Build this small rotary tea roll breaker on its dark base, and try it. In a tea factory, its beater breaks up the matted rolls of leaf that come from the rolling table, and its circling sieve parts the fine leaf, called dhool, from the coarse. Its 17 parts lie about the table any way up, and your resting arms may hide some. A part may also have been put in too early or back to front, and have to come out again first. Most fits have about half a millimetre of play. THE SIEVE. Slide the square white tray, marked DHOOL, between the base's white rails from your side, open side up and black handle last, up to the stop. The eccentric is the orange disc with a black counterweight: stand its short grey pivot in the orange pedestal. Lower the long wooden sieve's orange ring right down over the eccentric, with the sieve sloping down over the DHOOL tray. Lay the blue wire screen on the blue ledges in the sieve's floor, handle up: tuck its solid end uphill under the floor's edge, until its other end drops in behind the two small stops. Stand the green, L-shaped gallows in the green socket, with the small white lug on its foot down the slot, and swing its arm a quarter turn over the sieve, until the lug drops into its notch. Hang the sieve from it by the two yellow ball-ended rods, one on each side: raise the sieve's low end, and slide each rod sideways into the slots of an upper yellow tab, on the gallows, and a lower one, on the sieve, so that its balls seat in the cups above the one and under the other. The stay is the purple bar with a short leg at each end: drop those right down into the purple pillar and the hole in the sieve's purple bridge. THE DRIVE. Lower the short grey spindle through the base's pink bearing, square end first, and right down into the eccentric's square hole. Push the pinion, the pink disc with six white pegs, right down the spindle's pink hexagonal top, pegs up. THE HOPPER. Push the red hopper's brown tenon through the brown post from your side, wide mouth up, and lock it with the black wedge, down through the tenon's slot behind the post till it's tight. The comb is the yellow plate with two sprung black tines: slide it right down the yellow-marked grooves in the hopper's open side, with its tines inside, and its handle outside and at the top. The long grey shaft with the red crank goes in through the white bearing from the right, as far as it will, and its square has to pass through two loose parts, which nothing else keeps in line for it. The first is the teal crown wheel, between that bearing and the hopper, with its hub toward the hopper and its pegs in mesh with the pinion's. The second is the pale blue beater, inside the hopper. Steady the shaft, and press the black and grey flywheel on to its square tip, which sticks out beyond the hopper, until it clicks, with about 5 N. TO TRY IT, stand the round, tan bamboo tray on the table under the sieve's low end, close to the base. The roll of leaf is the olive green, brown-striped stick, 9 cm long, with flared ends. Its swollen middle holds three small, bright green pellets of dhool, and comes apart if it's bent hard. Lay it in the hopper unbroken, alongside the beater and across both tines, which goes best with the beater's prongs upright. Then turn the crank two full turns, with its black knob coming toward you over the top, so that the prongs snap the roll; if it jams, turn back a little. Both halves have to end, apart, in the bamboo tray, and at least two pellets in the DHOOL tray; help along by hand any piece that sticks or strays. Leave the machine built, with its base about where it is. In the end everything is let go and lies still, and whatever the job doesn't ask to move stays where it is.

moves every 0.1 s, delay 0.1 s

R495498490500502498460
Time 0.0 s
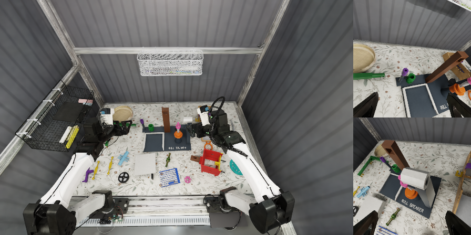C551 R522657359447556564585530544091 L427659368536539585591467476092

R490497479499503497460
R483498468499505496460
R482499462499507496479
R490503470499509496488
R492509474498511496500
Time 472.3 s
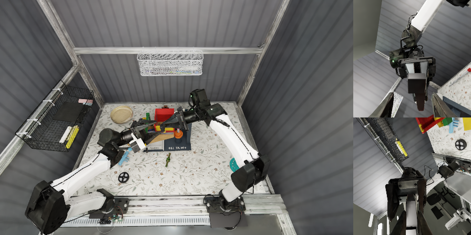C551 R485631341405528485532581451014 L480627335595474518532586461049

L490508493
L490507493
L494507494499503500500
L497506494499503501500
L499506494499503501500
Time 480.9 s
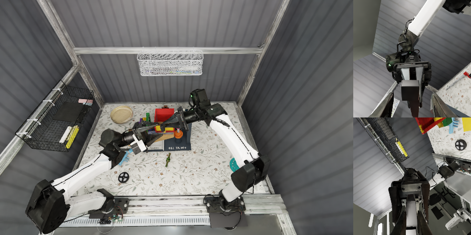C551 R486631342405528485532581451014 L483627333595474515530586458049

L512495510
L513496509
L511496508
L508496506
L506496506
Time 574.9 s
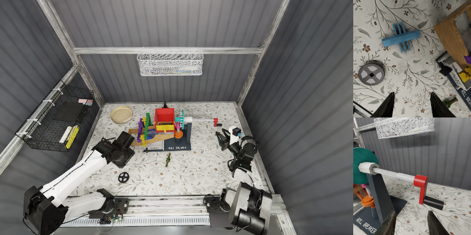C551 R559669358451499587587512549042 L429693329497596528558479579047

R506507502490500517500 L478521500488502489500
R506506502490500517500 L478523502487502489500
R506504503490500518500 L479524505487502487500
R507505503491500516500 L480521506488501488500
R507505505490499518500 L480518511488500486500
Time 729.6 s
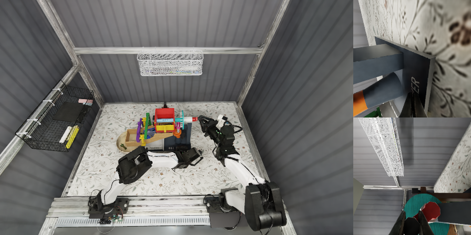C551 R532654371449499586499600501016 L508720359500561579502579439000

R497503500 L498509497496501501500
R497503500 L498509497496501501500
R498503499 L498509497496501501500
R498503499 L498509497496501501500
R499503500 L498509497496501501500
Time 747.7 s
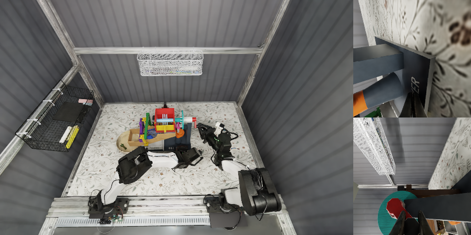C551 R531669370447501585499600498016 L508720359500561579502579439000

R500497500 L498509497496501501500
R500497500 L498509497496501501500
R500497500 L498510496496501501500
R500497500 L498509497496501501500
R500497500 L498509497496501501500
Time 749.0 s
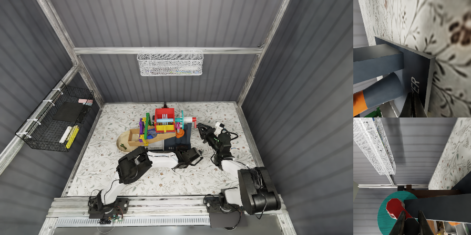C551 R531669370447500585499600499016 L508720359500561579502579439000

R499503508 L498509497496501501500
R499503509 L498509497496501501500
R499503510 L498509497496501501500
R499504512 L498510496496501501500
R499503510 L498509497496501501500
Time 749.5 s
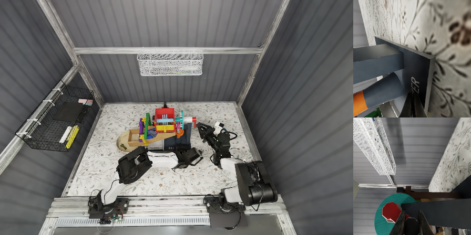C551 R531671373447498585499600502016 L508720359500561579502579439000

R499502510 L498509497496501501500
R499501510 L498509497496501501500
R499501512 L498509497496501501500
R499501512 L498510496496501501500
R499500509 L498509497496501501500
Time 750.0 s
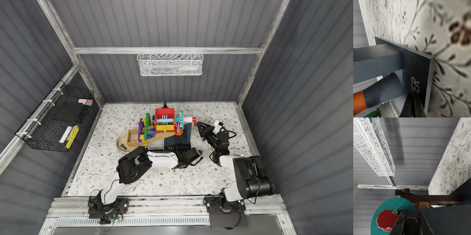C551 R531672375447499585500600501016 L508720359500561579502579439000

R499500507 L498509497496501501500
R499499506 L498509497496501501500
R499500506 L498510496496501501500
R499499506 L498509496496501501500
R499499506 L498510497496501501500
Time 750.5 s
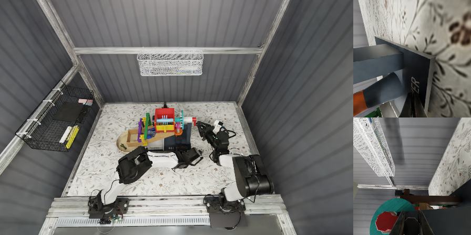C551 R531672376447498585500600502016 L508720359500561579502579439000

R500499506 L498509497496501501500
R500499505 L498509497496501501500
R500499503 L498509497496501501500
L498509497496501501500
L498509497496501501500
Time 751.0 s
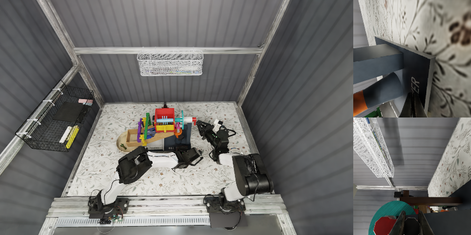C551 R531672377447500585500600500016 L508720359500561579502579439000

L498509497496501501500
L498509497496501501500
R499499505 L498509497496501501500
R499498510 L498509497496501501500
R499497513 L498509497496501501500
R499496512 L498509497496501501500
R499495511 L498509497496501501500
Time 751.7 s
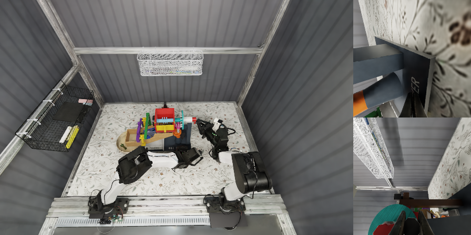C551 R531672380447500585500600500016 L508720359500561579502579439000

R499493512 L498509497496501501500
R499492513 L498509496496501501500
R499493509 L498510497496501501500
R500496506 L498509496496501501500
R500497503 L498509497496501501500
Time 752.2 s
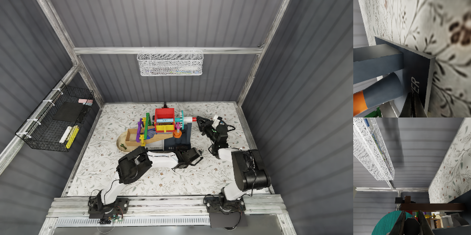C551 R531670383447500585500600500016 L508720359500561579502579439000

R500498503 L498509497496501501500
R500498503 L498510497496501501500
R500498503 L498509497496501501500
R500498503 L498509496496501501500
R500498503 L498509497496501501500
R500498503 L498509497496501501500
R500497503 L498509497496501501500
R500498503 L498509497496501501500
R500498503 L498509497496501501500
R500498503 L498509497496501501500
R500492507 L498510497496501501500
R499487511 L498509497496501501500
R499481512 L498509496496501501500
R499479511 L498510496496501501500
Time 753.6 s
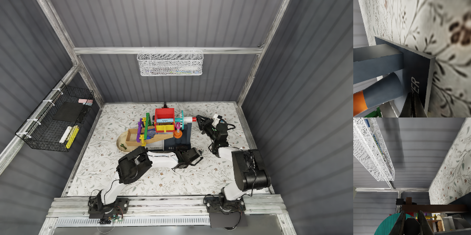C551 R531668385447500585500600500016 L508720359500561579502579439000

R500484508 L498509497496501501500
R500485507 L498510497496501501500
R500485506503501501490 L498509497496501501500
R500485506504501501490 L498509497496501501500
R500486506504501501490 L498509497496501501500
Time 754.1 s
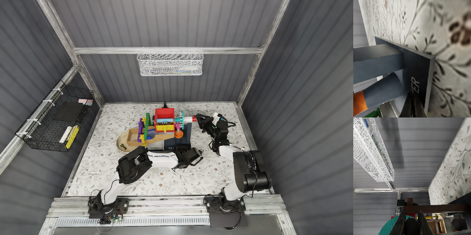C551 R531667386446503584500600497016 L508720359500561579502579439000

R500486506504501501490 L498510497496501501500
R500486506504501501490 L498509496496501501500
R500485506504501501490 L498509496496501501500
R500486506504502501490 L498509497496501501500
R500486506504502501490 L498510497496501501500
R500486506504502501490 L498509497496501501500
R500486506504502501490 L498509497496501501500
R500486506504502501490 L498509496496501501500
R500491503504502501490 L498509497496501501500
R500496501504502501490 L498509497496501501500
R500499500504502501490 L498509497496501501500
R500499500504502501490 L498509497496501501500
R501501498504502501490 L498510496496501501500
R501504496503502501490 L498509497496501501500
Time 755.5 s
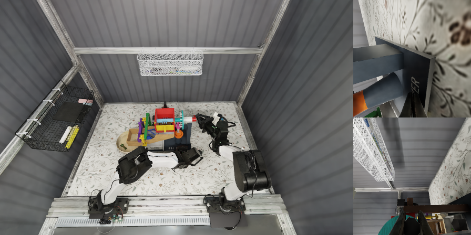C551 R531667386446502584501600498016 L508720359500561579502579439000

R501506494503502501490 L498509496496501501500
R501508493 L498510497496501501500
R501508493 L498509497496501501500
R501506495 L498509497496501501500
R500504496 L498509497496501501500
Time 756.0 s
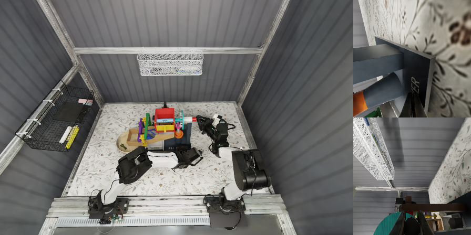C551 R531669384446500584501600500016 L508720359500561579502579439000

R500503497 L498509497496501501500
R501503498 L498509497496501501500
R501503498 L498509497496501501500
R500502498 L498509497496501501500
R500502498 L498509496496501501500
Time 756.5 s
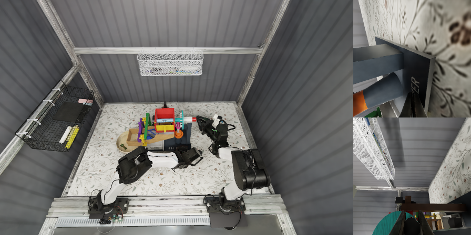C551 R531670384446499584500600501016 L508720359500561579502579439000

L498510496496501501500
L498510497496501501500
L498509497496501501500
L498509497496501501500
L498509497496501501500
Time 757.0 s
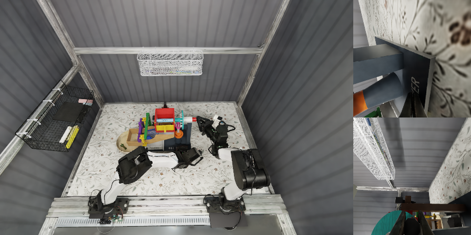C551 R531670383447499585500600502016 L508720359500561579502579439000

L498509497496501501500
L498509497496501501500
R499494505 L498509497496501501500
R499488510 L498509497496501501500
R499480513 L498509497496501501500
R499473514 L498510496496501501500
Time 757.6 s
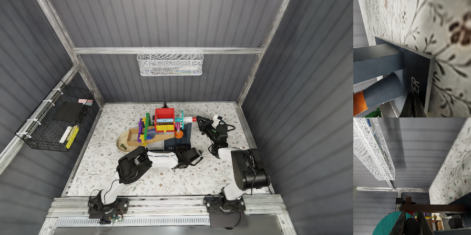C551 R531669384447499585500600501016 L508720359500561579502579439000

R499478510 L498510497496501501500
R499484506 L498509497496501501500
R499484506 L498509497496501501500
R499483506 L498510497496501501500
R499483506 L498509496496501501500
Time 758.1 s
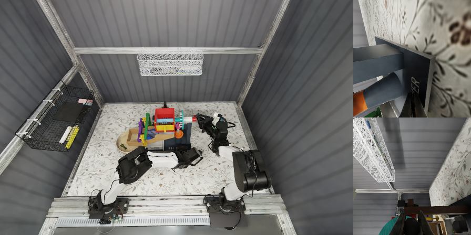C551 R531667386447501585500600498016 L508720359500561579502579439000

R499484506 L498509497496501501500
R500483506 L498509497496501501500
R500483506 L498509497496501501500
R499483506503499501490 L498509497496501501500
R499483506503499501490 L498510497496501501500
R499483506503499501490 L498509497496501501500
R499483506 L498509497496501501500
R499484506 L498510497496501501500
R500489503503499501490 L498509497496501501500
R500494501503499501490 L498509497496501501500
R500499499 L498510497496501501500
R500502497 L498509497496501501500
R500505496 L498509497496501501500
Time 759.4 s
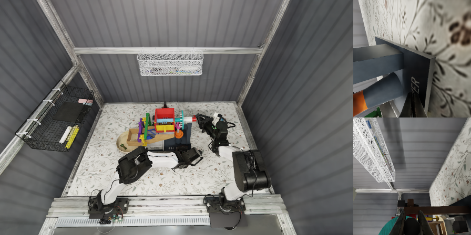C551 R531667386447500585500600500016 L508720359500561579502579439000

R500503497 L498509497496501501500
R500503496 L498510497496501501500
R500504495 L498509497496501501500
R500506493 L498509497496501501500
R500506493 L498509497496501501500
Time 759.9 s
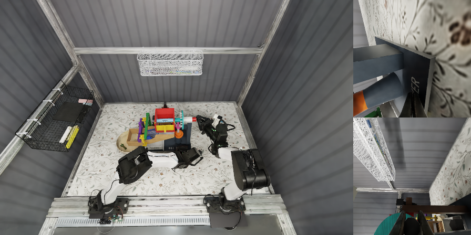C551 R531669384448499585500600501016 L508720359500561579502579439000

R500504495 L498510497496501501500
R500502497 L498510497496501501500
R500502498 L498510497496501501500
R500502498 L498509497496501501500
R500502498 L498510497496501501500
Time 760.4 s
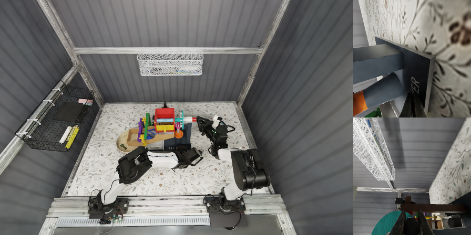C551 R531670383448499585500600502016 L508720359500561579502579439000

R500501498 L498509497496501501500
L498509497496501501500
L498509497496501501500
L498509497496501501500
L498509497496501501500
L498509497496501501500
L498510497496501501500
L498509497496501501500
L498509497496501501500
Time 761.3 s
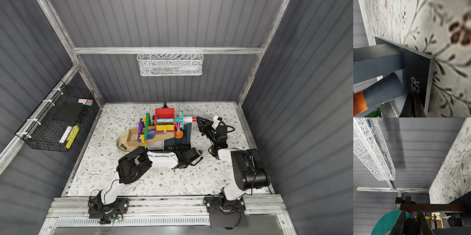C551 R531670383448499585500600502016 L508720359500561579502579439000

R500497504 L498509496496501501500
R499493508 L498509497496501501500
R499488511 L498509497496501501500
R499482515 L498509497496501501500
R499478514 L498510496496501501500
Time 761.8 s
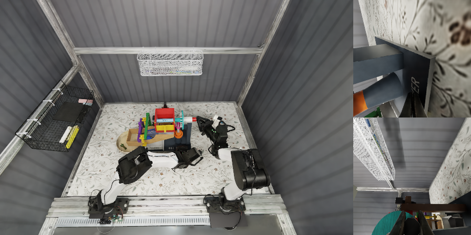C551 R531669384447499585500600501016 L508720359500561579502579439000

R499475513 L498509497496501501500
R500479509 L498509497496501501500
R500481508 L498509496496501501500
R500482507503501500490 L498509497496501501500
R500481507504501500490 L498509497496501501500
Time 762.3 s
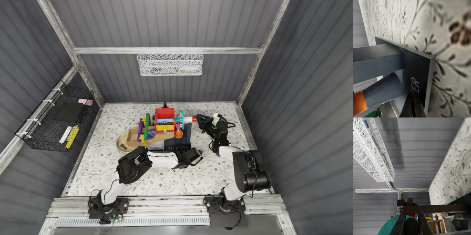C551 R531668386446503584500600497016 L508720359500561579502579439000

R500481507504501500490 L498509497496501501500
R500481507505501500490 L498509497496501501500
R500481507505501500490 L498509497496501501500
R500481507505501500490 L498509497496501501500
R500481507505501500490 L498509496496501501500
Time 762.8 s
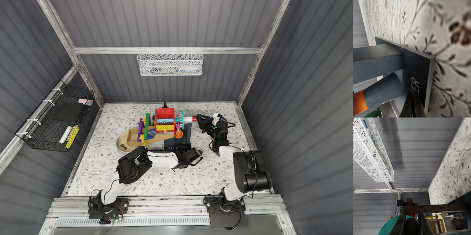C551 R531668386446503584500600496016 L508720359500561579502579439000

R500482507506501500490 L498509497496501501500
R500482507506501500490 L498509497496501501500
R500481507506501500490 L498509497496501501500
R500481507506501500490 L498509497496501501500
R500487505506501500490 L498509496496501501500
R500492503506501500490 L498509496496501501500
R500495501506501500490 L498509497496501501500
R500495501506501500490 L498509497496501501500
R500498500505501500490 L498510497496501501500
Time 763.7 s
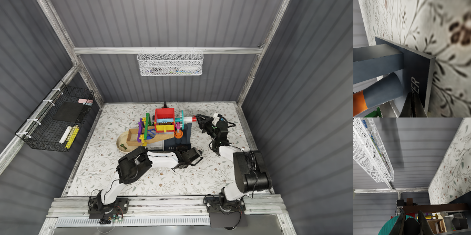C551 R531668386446503584500600496016 L508720359500561579502579439000

R500500498505501500490 L498509497496501501500
R500503497504501500490 L498509497496501501500
R501503496504501500490 L498509497496501501500
R501504497503501500490 L498509497496501501500
R501502498503501500490 L498509497496501501500
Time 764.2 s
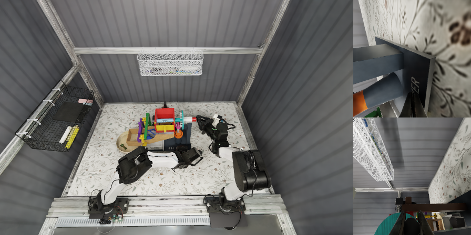C551 R531670384446502584500600498016 L508720359500561579502579439000

R500501500503501500490 L498509497496501501500
L498509497496501501500
L498509497496501501500
L498509497496501501500
L498509497496501501500
